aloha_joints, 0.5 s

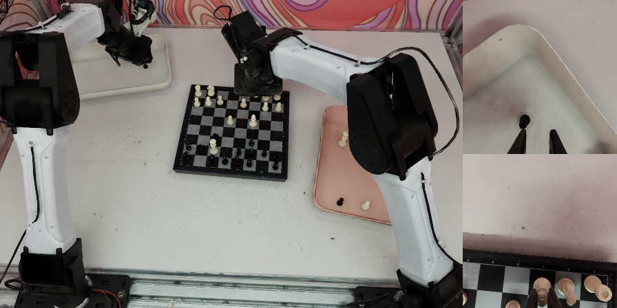R joints 37 131 108 -41 17 31, 465 -20 62, 50 1 -86, 2 -100 0, 9. L joints -1 135 112 -39 12 20, 568 265 51, 45 -20 -87, -40 -92 1, 17. Camera -126 1 708, 53 4 -85, 5 -100 -1
[-0.018, 2.357, 1.962, -0.683, 0.205, 0.353, 0.19, 0.647, 2.292, 1.891, -0.724, 0.295, 0.544, 0.10]

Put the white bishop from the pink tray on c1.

[-0.003, 2.355, 1.971, -0.652, 0.196, 0.348, 0.18, 0.647, 2.292, 1.891, -0.724, 0.295, 0.544, 0.00]
